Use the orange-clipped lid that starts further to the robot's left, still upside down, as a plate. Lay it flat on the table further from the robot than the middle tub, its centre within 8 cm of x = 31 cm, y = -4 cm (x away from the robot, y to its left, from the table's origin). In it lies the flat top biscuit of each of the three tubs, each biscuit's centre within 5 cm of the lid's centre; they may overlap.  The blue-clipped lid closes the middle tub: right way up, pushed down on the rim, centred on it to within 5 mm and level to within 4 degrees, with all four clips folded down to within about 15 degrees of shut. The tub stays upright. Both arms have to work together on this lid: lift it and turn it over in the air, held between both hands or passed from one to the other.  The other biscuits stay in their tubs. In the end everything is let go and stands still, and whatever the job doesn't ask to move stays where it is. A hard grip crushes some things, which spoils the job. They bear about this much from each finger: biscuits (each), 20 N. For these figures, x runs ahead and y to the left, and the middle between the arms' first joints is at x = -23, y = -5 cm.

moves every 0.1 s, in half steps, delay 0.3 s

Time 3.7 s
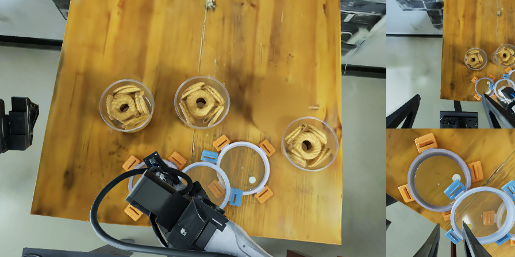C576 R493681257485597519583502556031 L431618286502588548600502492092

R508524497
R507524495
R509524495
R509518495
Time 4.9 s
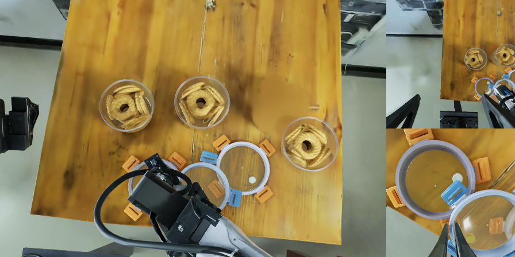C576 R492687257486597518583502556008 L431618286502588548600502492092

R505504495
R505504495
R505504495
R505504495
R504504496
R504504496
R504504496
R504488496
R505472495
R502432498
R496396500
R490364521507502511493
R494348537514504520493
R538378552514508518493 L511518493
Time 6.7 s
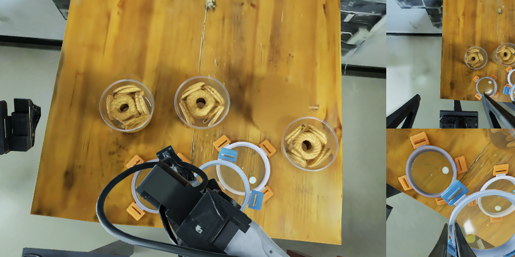C576 R500670256491598515584499554008 L431619286503588547600501492092

R647474549504500504493 L564600444498482498500
R636476547506496503493 L564606444496478498500
R626476544506494503493 L560608445496474498500
R592476534506490503493 L559608449496472498500
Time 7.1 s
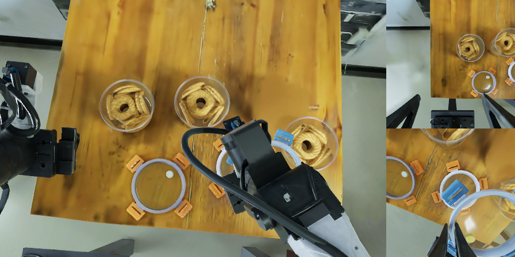C576 R528665268492598519592500539008 L442637278504591541599501489092

R566474529506488503493 L559608451498470498500
R529472527508488503493 L551596456498470498500
R509468525510490503493 L546586460500470496500
R499466522512492503493 L535566474502474496500
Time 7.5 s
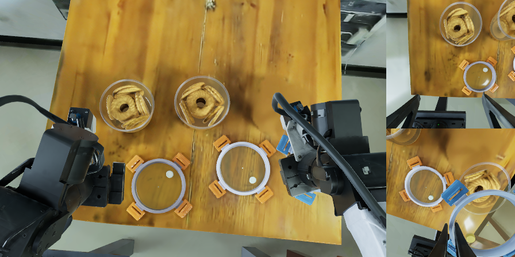C576 R549665273493598517594501533008 L455657268502593536600501491092

R499468522510494503493 L526554481502476498500
R499468522510496503493 L513528492504482498500
R499468522510498503493 L504510500504486498500
R500474516508500503493 L501498506506490499500
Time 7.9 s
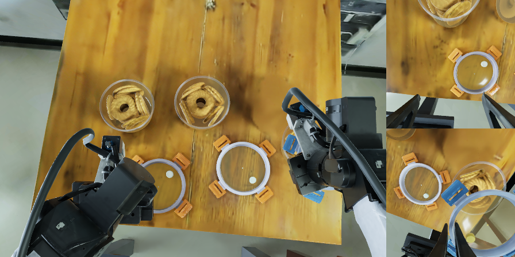C576 R552665273492598517593501537008 L464672260500595532600501498092

R499486508 L501496508506494499500
R500492502 L501496508506496499500
R500496500 L501496506506496499500
L500496504
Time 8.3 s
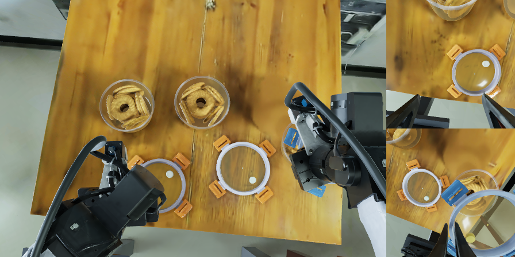C576 R552662276491598520592501538008 L465675259499595532600500503092

L500498504
hold
hold
hold
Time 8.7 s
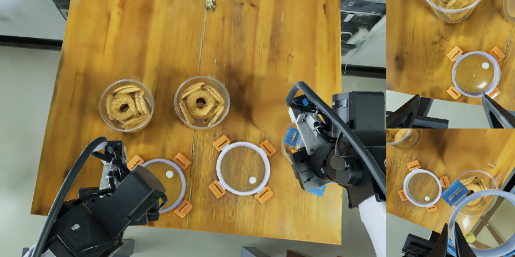C576 R552662276490597520592501538008 L465675259498594534600500505092

hold
L500514504500500500481
L501526510500498500481
L499538512498498502471
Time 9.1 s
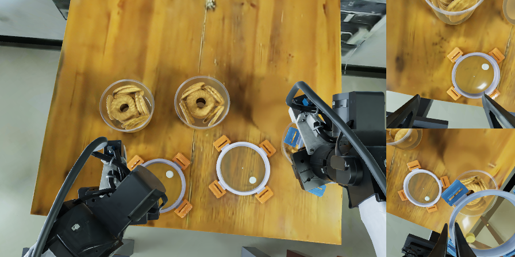C576 R552662276490597520592501538008 L465674260498594534600500505092

L497544510496500502480
L495548511496500504471
L493546509495500505480
L493534505495500505490
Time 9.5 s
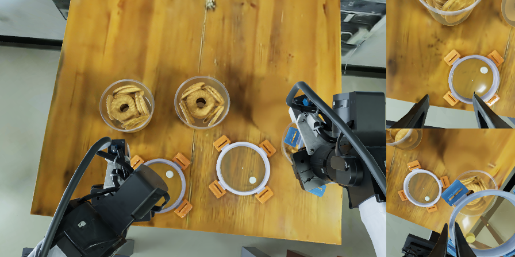C576 R552662276490597521592501538008 L467678262499593536600499506059

L492530503494502503493
L496528502496502502493
L494530501
L494526499494502503500
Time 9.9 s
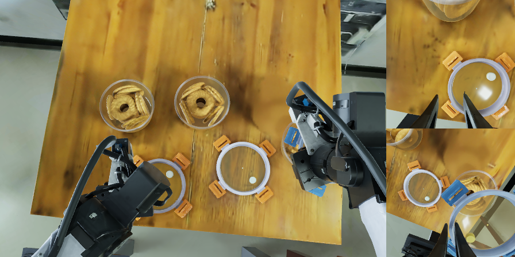C576 R552661276490597521592501538008 L467684263498593536600499507035

L496522498
L496522498
L496524498
L496522496
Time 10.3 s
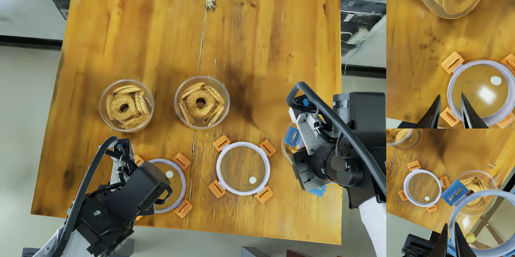C576 R552661276490597521592501538008 L467688264498593536600499507028

L496516496
L496510498
L496506498496502502482
L496506498496502502482
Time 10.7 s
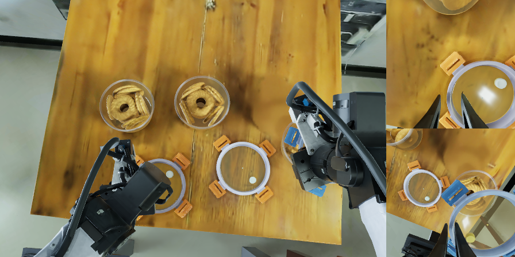C576 R552661276490597521592501538008 L467691264498593536600499507028

L496506498496502500481
L496506498496502500490
L498504498496502500493
L498504496496502500493
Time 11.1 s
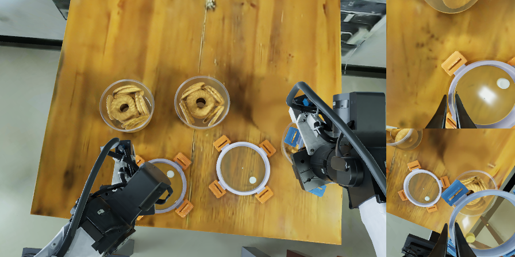C576 R552661276490597521592501538008 L467691264498593536600500507011

L498504496496500500493
L498504496
L498504496
L500504496
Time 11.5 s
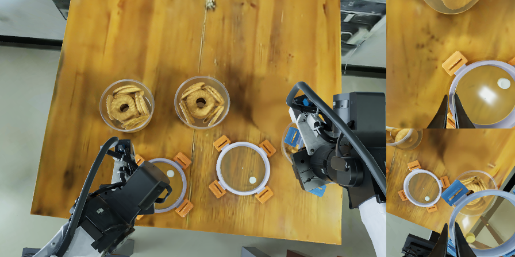C576 R552661276490597521592501538008 L466691264498593536600500506008

L500504496
L498504496
L498504496
L500504496
L500480496
L498458496
L502410500500502500493
L511370511505504495493
L531350543515504486493
L537354560518506484493
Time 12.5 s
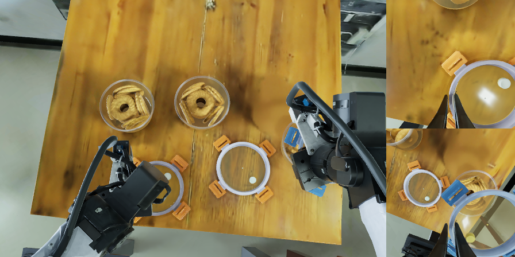C576 R552661276490597521592501538008 L464689261494595530600504506008

L539396590515506488493
L542434616511508493493
L547464644507510495493
L552472657509514495493
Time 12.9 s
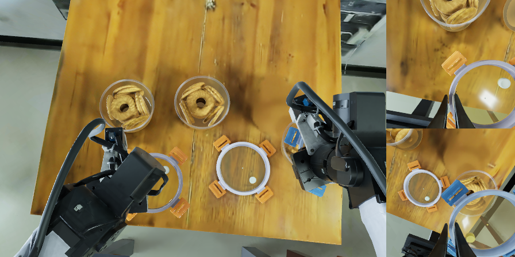C576 R552661276490597521592501538008 L465670266496595532600503505008

L558470666513516492493
L558470666513516492493
L558470666513514492493
L558468668513514492493
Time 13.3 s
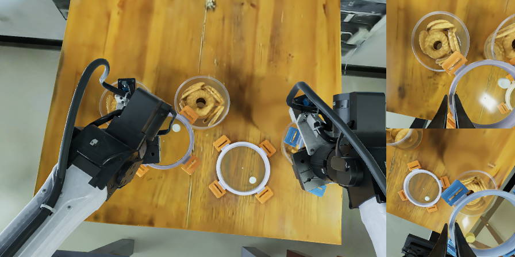C576 R552661276490597521592501538008 L471668288497594533600502504008

L558468670513514492493
L556468669513512494493
L553472659511512495493
L550472651511510495493
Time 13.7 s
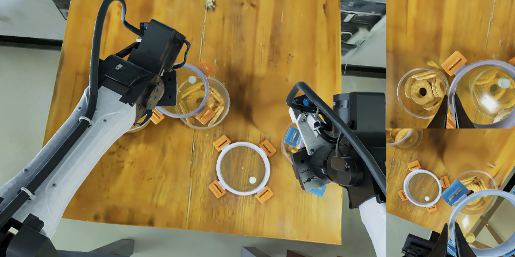C576 R552661276490597521592501538008 L479669316500593536600500499008

L542494620509510495493
L535514591507508495493
L525542543500506498493
L522560520498506498493
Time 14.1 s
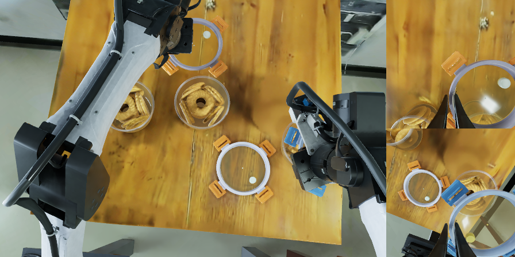C576 R552661276490597521592501538008 L486669341502593538600500495008

L517556508
L514554498498502498493
L509536491
L512512497
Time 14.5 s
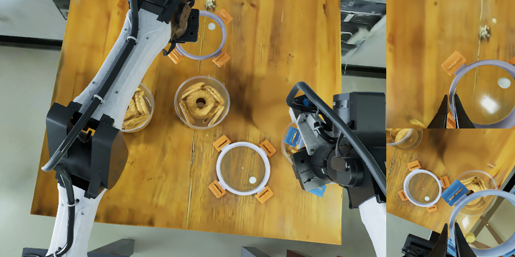C576 R552661276490597521592501538008 L489679349503593537600500492008

L514500500
L514498502
L514498502
L514498502
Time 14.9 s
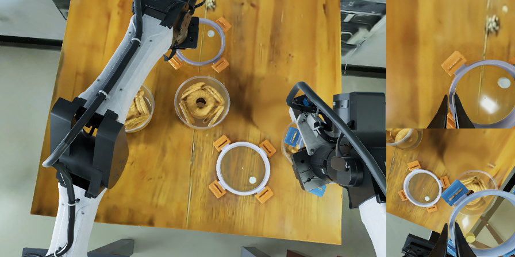C576 R552661276490597521592501538008 L488684349502594535600501492008

L510498503
L508498503
L504496504
L504496502
L504496502
L504494502
L502494502
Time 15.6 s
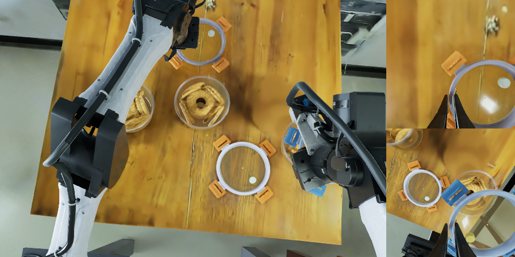C576 R552661276490597521592501538008 L489685349502594535600500492008

L502494502
L502494502
L502494502
L502494502
L502494502
L502494502
L502496502
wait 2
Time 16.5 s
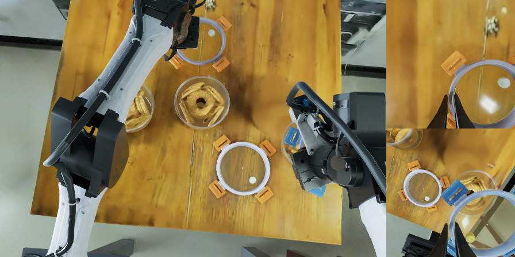C576 R552661276490597521592501538008 L489685349503593535600500492008

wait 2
L500520498
L500542498
L500552496
L492560483490500503493
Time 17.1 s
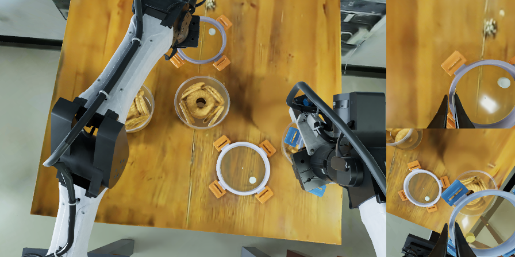C576 R552661276490597521592501538008 L489684349503593536600500492008

L492546483490500503493
L492538483492500503493
L492532485492500503519
L492530485492500503519
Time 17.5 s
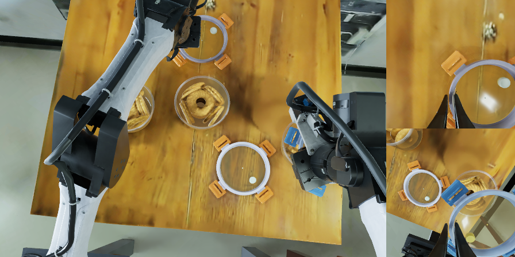C576 R552661276490597521592501538008 L490687351504592539600499492008

L492526485492500503514
L492526487493500505500
L492502487495500505500
L493476489
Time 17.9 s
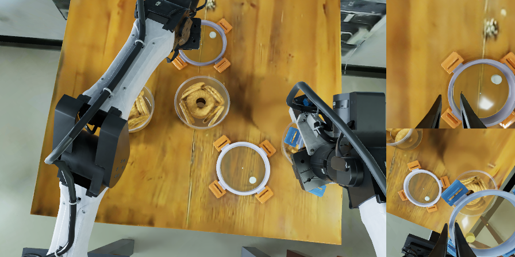C576 R552661276490597521592501538008 L490688351505592538600498492026

L495426493502500500505
L500374504512500497505
L504346502519520494507
L503334492521538493505
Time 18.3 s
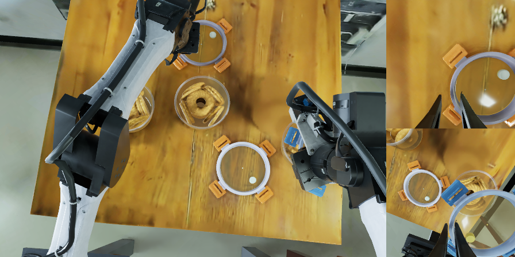C576 R552661276490597521592501538008 L489690348503594534600499492026

L503356470518560498500
L502390451512574503500
L501432441505584505500
L503456439503588508500
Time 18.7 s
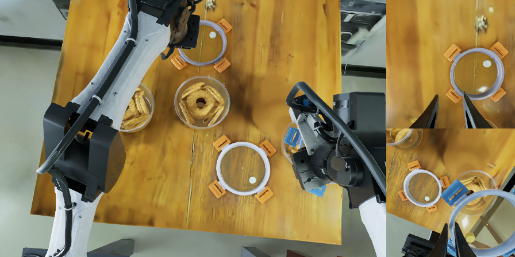C576 R552661276490597521592501538008 L489679346505594534599500487035

L503462439503590508500
L499458438503590506500
L501450437505592505505
L503448435506592503505
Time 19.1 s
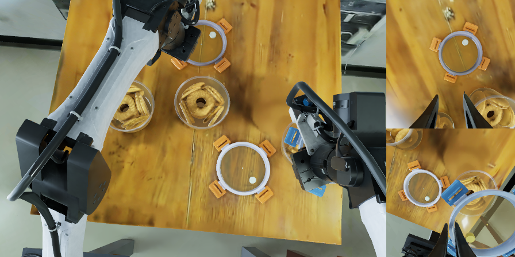C576 R552661276490597521592501538008 L490670337517594528585501447035

L503450435506592503500
L503452435506592501500
L503456437506592501500
L503456437506592501500
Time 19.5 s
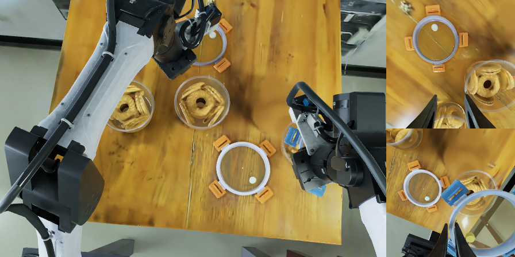C576 R552661276490597521592501538008 L491669327522596514555500416039

L503464443506584499500
L507466453508576497500
L508482467509554495500
L505498477509536495500
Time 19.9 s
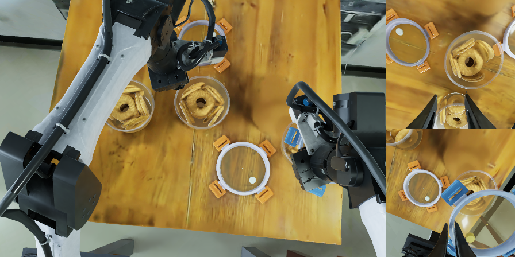C576 R552661276490597521592501538008 L490668318522598500516496401039

L504492485507520493500
L503478492507512493500
L506466497509508493500
L506466497509508493500
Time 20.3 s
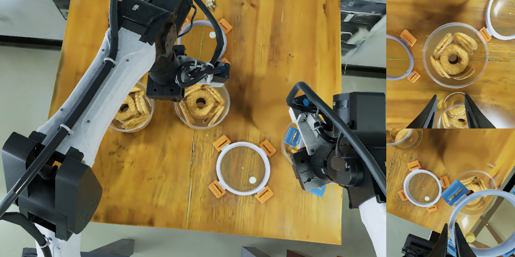C576 R552661276490597521592501538008 L490671314521598494491495400039

L506464497509506493500
L506464497507506493500
L506468499507504493500
L504480500504504496500
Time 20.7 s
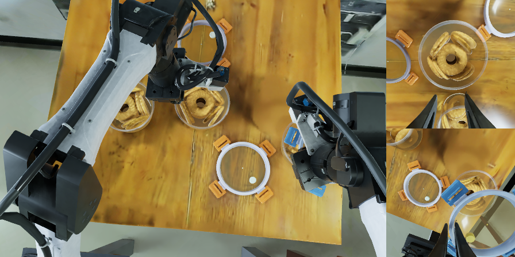C576 R552661276490597521592501538008 L490672313520598493489495401039

L502492500
hold
hold
hold
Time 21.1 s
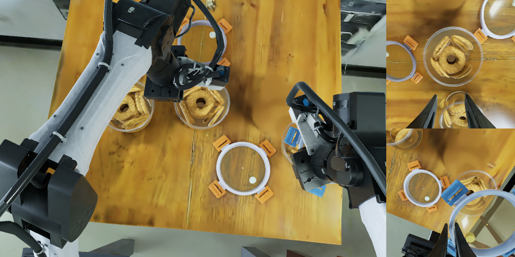C576 R552661276490597521592501538008 L491667313523597496487499401039

L520510500500500504500
L538520498501500506500
L556534498501500510500
L559548503502498514500
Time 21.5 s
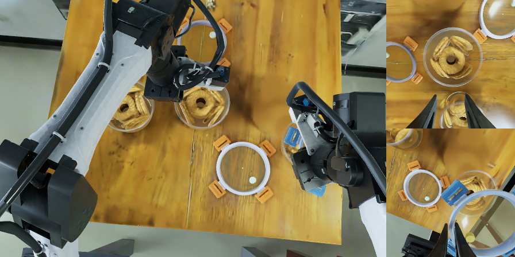C576 R552661276490597521592501538008 L491667313523597496486499401039

L538552512500494514500
L518560512499492512500
L506558517501490510500
L497552512499492510500
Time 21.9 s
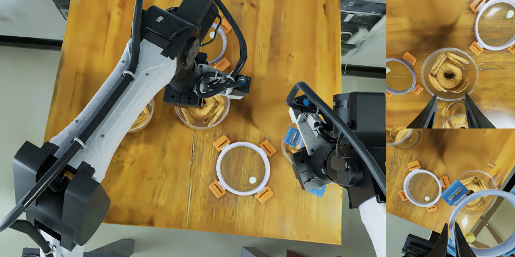C576 R552661276490597521592501538008 L501669310522598496481500402039

L492564501493492511500
L490572499491494511500
L488570497491494511500
L487562495491494511519
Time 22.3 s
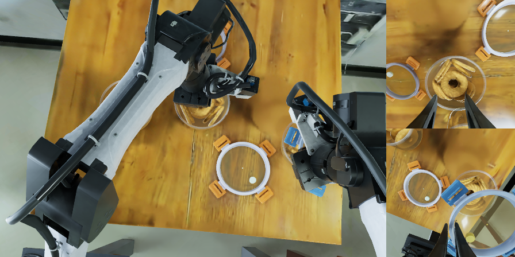C576 R552661276490597521592501538008 L504671312522598500482504402039

L487554495493494511519
L488550497493494511522
L488548497493494511513
L488546497493496511506
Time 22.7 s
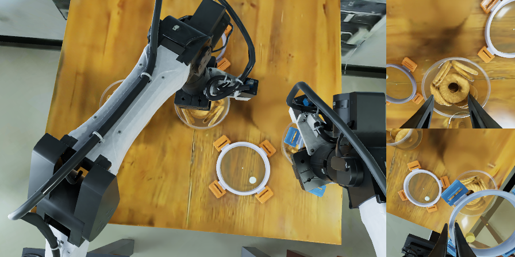C576 R552661276490597521592501538008 L504675312521598499483503402053

L488546497493496511500
L490552497493496511500
L490558497493496509500
L489556495493496509500
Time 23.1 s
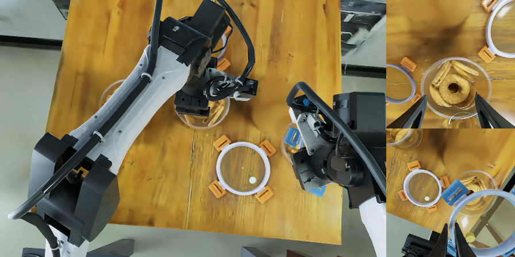C576 R552661276490597521592501538008 L504675312521598499483503402070

L490546497495496507500
L492536497495496507495
L492532497495496507495
L492530497495496507494
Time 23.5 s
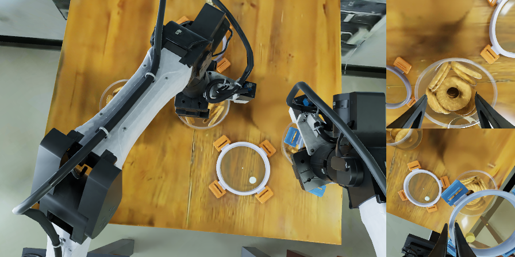C576 R552661276490597521592501538008 L504679312520598498483502401070

L492528497495496507494
L492528497495496507494
L492528497495496507494
L492524497497496506495
